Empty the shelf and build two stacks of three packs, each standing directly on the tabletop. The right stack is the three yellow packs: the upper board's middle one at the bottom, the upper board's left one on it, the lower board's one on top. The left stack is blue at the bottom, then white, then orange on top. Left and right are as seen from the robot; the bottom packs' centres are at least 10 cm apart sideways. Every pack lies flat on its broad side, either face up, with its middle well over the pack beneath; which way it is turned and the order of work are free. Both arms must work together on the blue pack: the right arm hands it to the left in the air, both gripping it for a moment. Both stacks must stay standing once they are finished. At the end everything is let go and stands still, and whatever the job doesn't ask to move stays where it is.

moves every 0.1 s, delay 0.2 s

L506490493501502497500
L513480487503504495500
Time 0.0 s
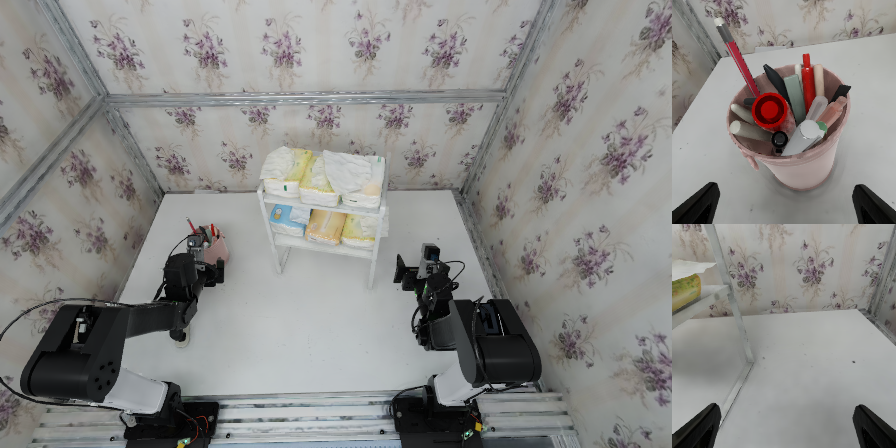C550 R560688378499520598600508500094 L408695381484545588598517509093

L524467475503507491500
L534460466502510487500
L544454466503513487500
L550452468504514488500
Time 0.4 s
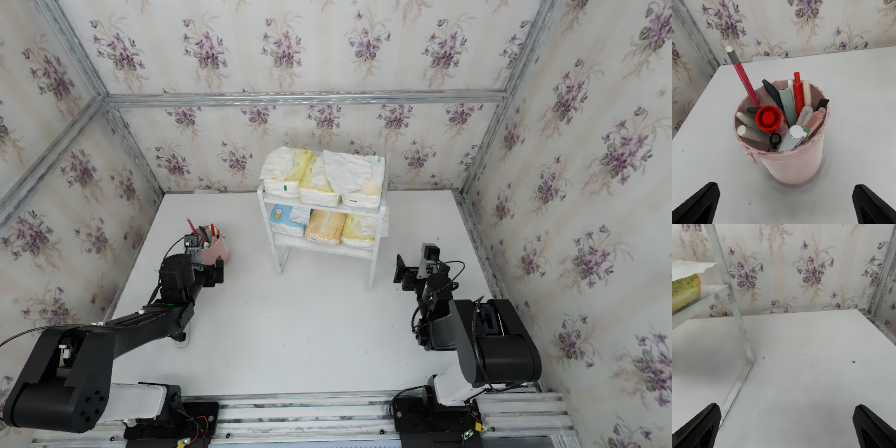C550 R560688378499520598600508500094 L413684376491540591599511505093

L552461474502512492500
L548463479501509495500
L543466482501506497500
L538467483501504498500
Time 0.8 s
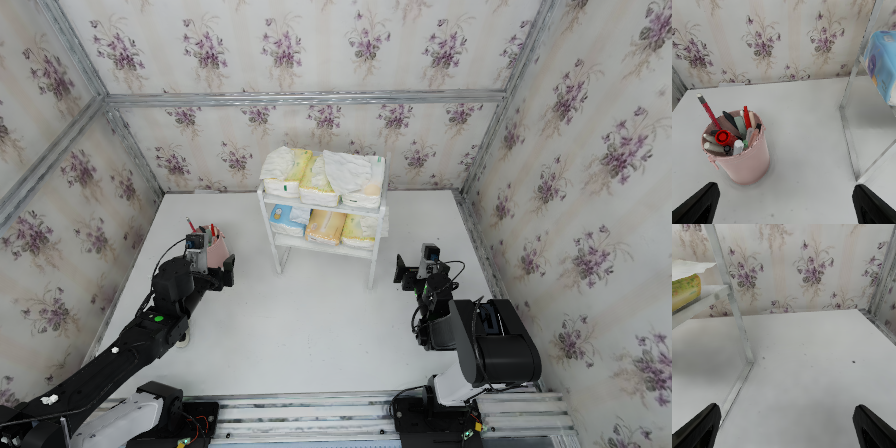C550 R560688378499520598600508500094 L432669366512534593599501487093

L536466483502503499500
L536464483502503499500
L537463482502503499500
L537463482502503499500
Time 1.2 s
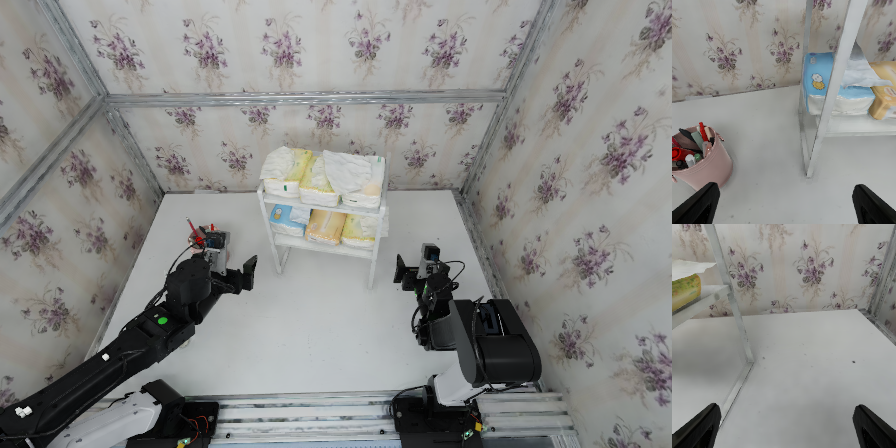C550 R560688378499520598600508500094 L446660361522533592597500477093

L544463481502504499500
L549462480501505500500
L553459478502506500500
L553457478502506499500
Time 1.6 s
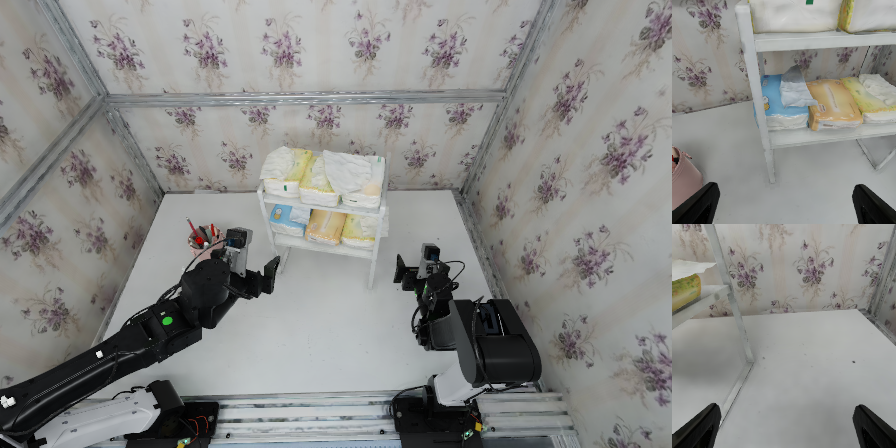C550 R560688378499520598600508500094 L463649354533530589594499465093

L552458484502502499500
L551458492502499500500
L540466516502487500500
L526473536501477500500
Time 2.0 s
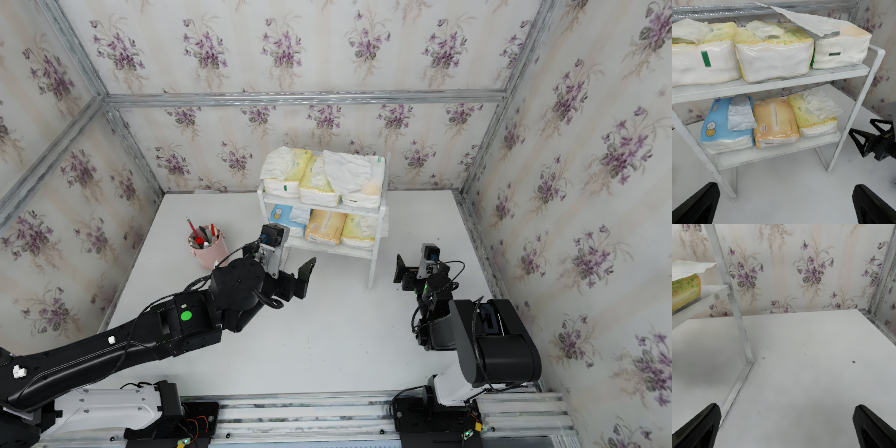C550 R560688378499520598600508500094 L485635346544528585589499454093

L510484542501474500500
L497491540500475501500
L488495525501482501500
L487493513501488500500
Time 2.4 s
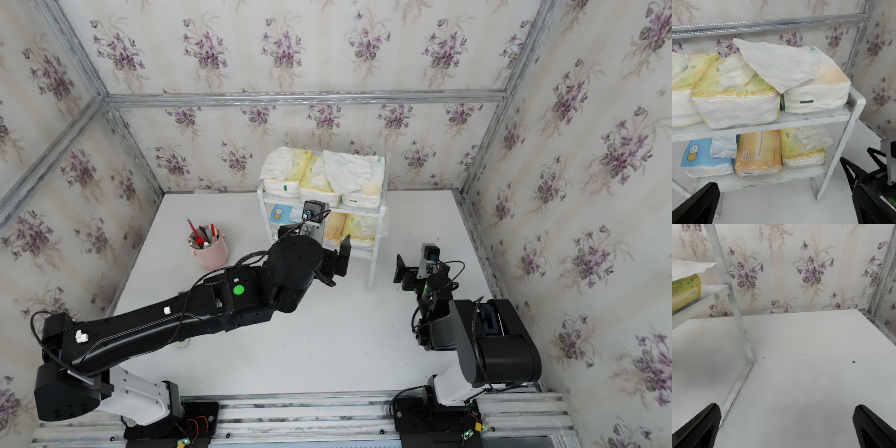C550 R560688378499520598600508500094 L499628354532528591594499467093

L488495505501493500500
L491494503501495500500
L493494503501496499500
L493494503501496499500
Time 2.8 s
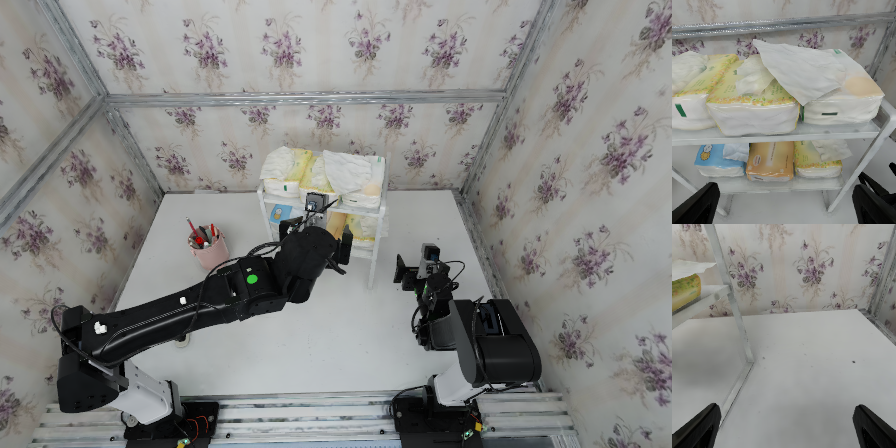C550 R560688378499520598600508500094 L498628358523528593597500476093

L494494503501496499500
L496496502
L498499501
hold
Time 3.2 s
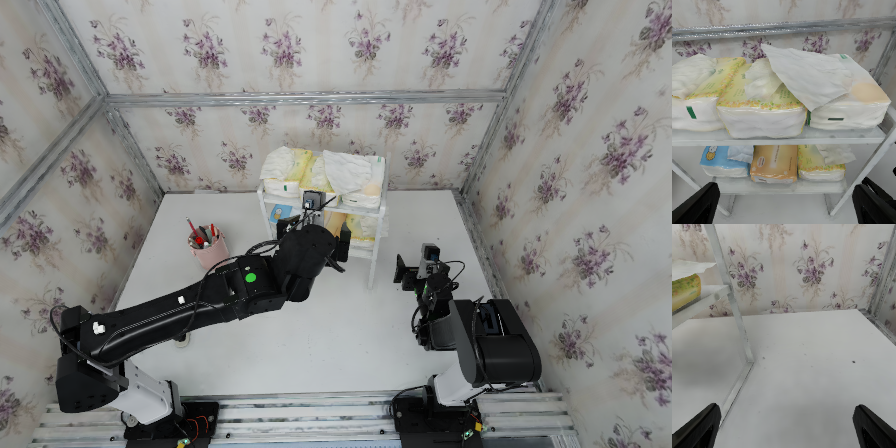C550 R560688378499520598600508500094 L496626358521527594598499479093

L501503501
L501503501
L502503500
L501502500
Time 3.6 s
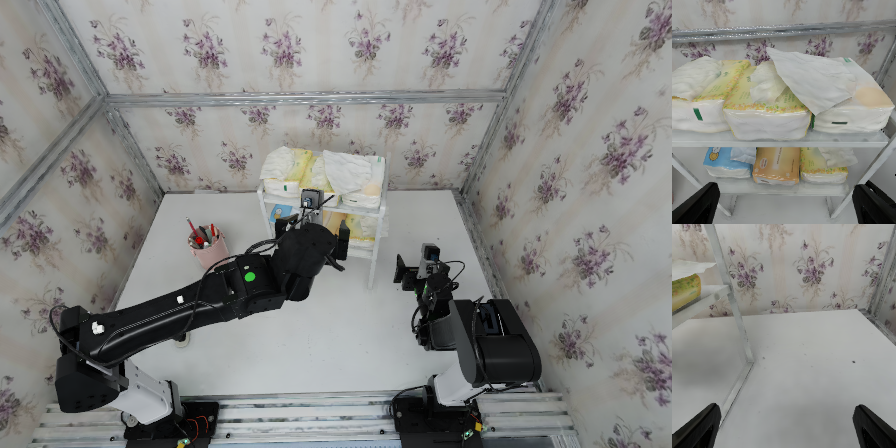C550 R560688378499520598600508500094 L495626358519527594598499480093

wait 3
L498504509
L494508520500499500500
L498508529
L506508532
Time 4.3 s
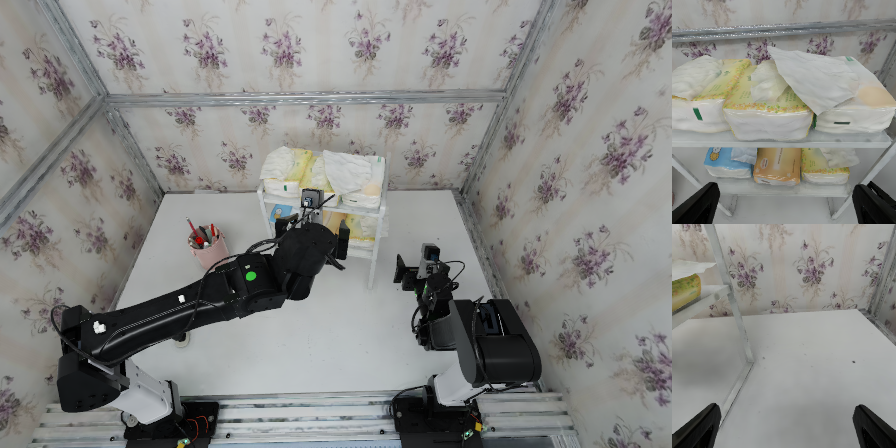C550 R560688378499520598600508500094 L495626360518527595598499482093

L513506530500504500500
L515499527501505499500
L513490525502505497500
L512487524503504497500
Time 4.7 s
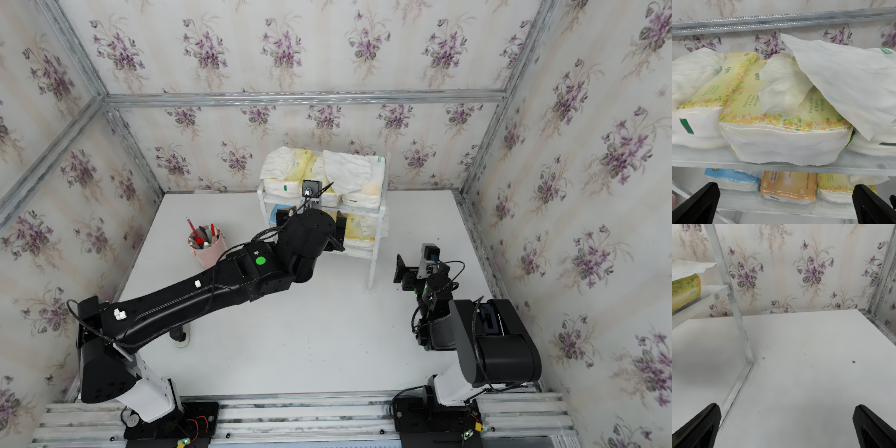C550 R560688378499520598600508500094 L494632372514530594599502485093

L512488522503504497500
L511492521502504498500
L510493514502504498500
L509492507502504498500
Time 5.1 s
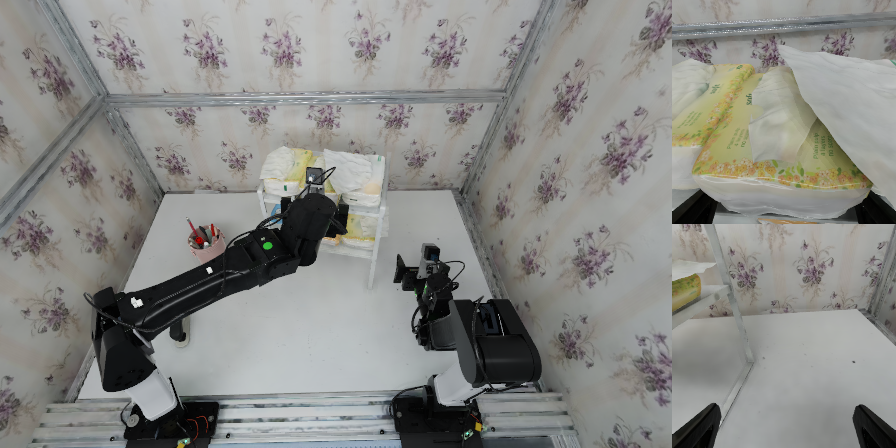C550 R560688378499520598600508500094 L495631378514529595599501485093

L508492502502504498495
L508491501502504498495
L507491501502504498490
L507491501502504498490
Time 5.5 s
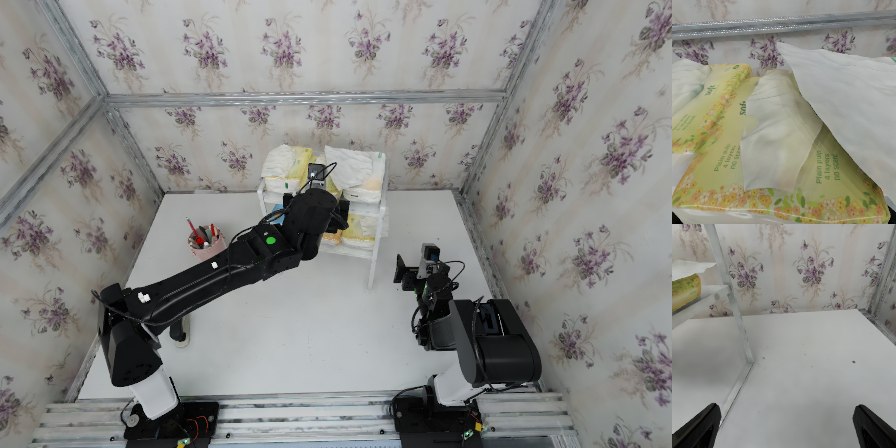C550 R560688378499520598600508500094 L496631381515529595599501484089

L505493501502503498490
L504494501501502498490
L504494500501501498490
L503495499501501498495
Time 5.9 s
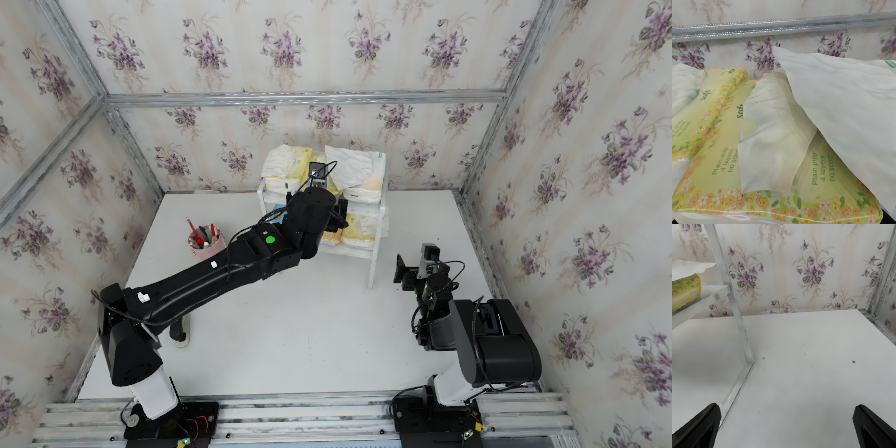C550 R560688378499520598600508500094 L496630381516529594598501483082

L503497499501501499495
L502498498501501499495
L501499499500501499505
hold
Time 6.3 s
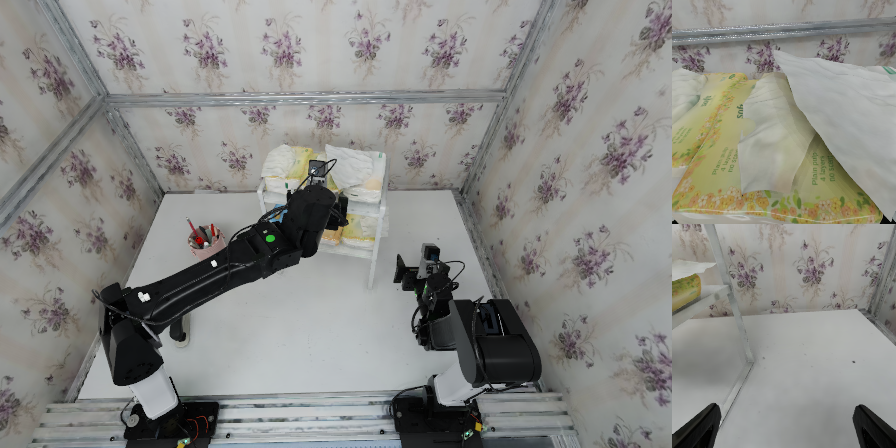C550 R560688378499520598600508500094 L497629382517527595598500483081

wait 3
L500494499
L500487499
L498483485
L495483472
L490491450
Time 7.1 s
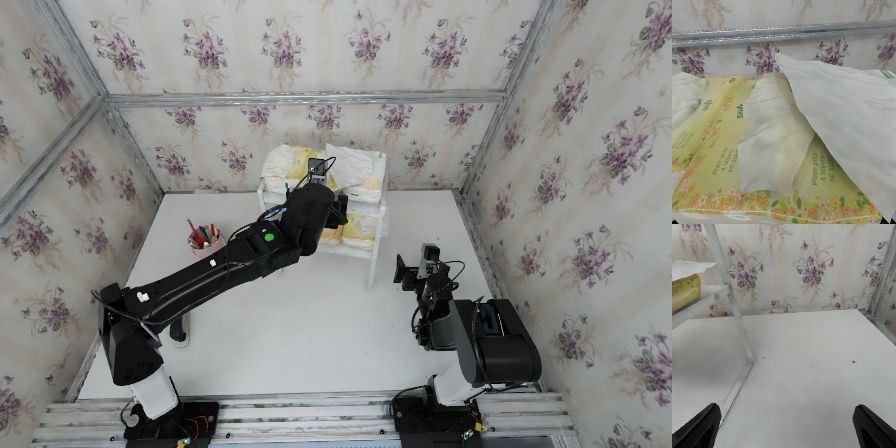C550 R560688378499520598600508500094 L497626382518526595598498482081

L486492431
L484493418499507501500
L484496416499514501500
L491506422499525501500
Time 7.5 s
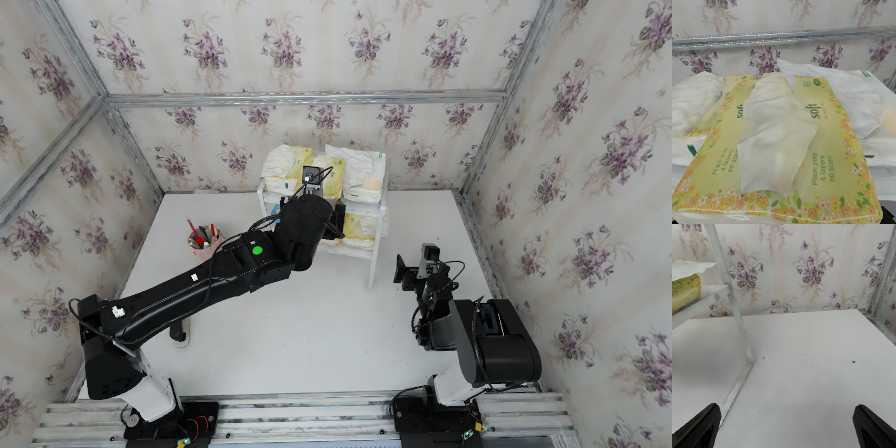C550 R560688378499520598600508500094 L494623365519526595598499481081

L498515428499533502500
L507524451501535500500
L514524470504535496500
L519531484505535496500
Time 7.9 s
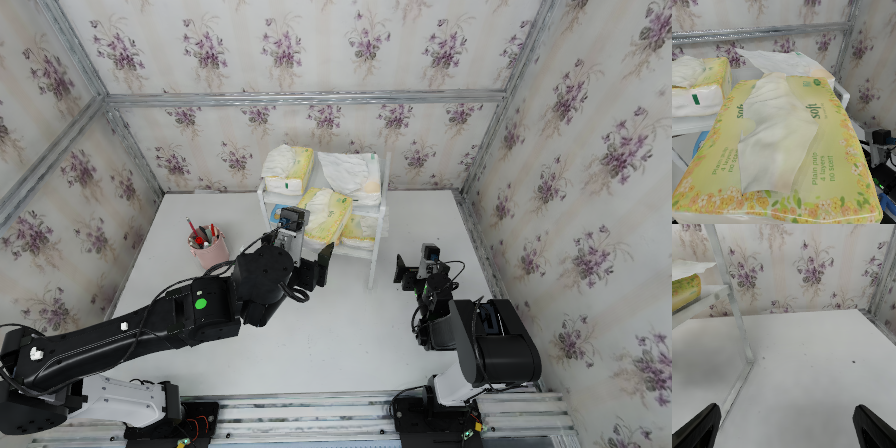C550 R560688378499520598600508500094 L492625340549526583587497450081

L520535488505535497500
L519535489506536498500
L519532487507536497500
L518531486507537496500
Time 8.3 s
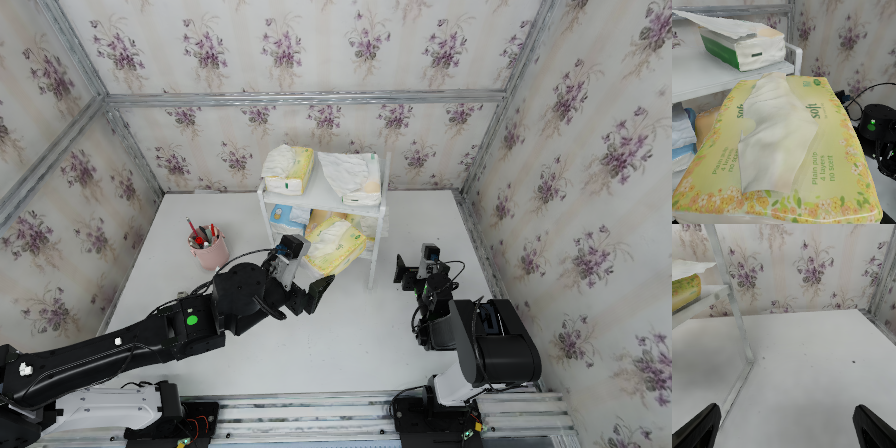C550 R560688378499520598600508500094 L495639338570526566569496428081

L518532485507537496500
L518541486507537497500
L516549487506538499500
L514553487505537500500
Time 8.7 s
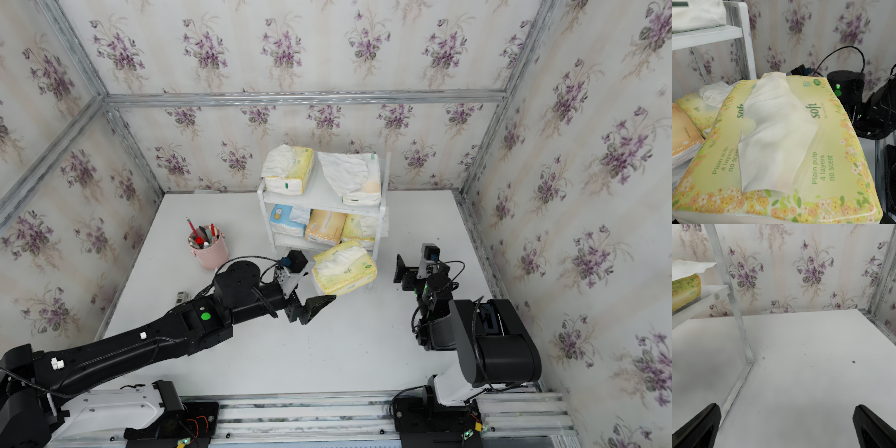C550 R560688378499520598600508500094 L499653337588525540542497409081

L512552488505535500500
L511551489504532498500
L509552491504528498500
L507551493505522496500
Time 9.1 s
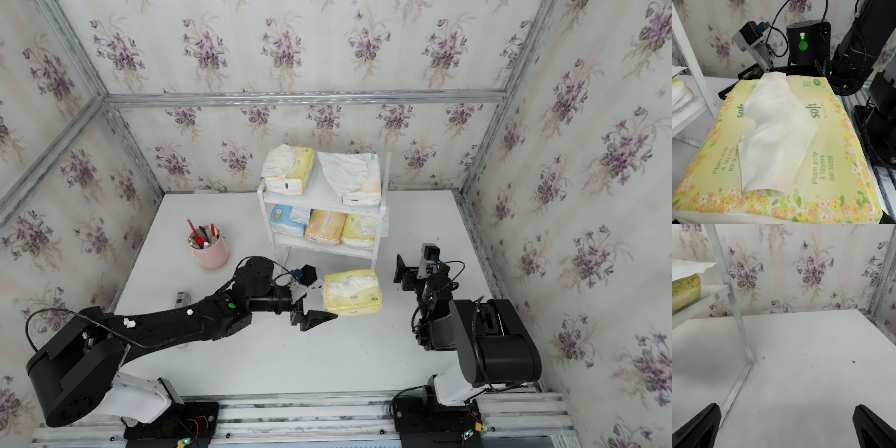C550 R560688378499520598600508500094 L504676337596528504506497400081

L507549496508518494500
L504549496506512495500
L499554497502507498500
L497543498501503500500
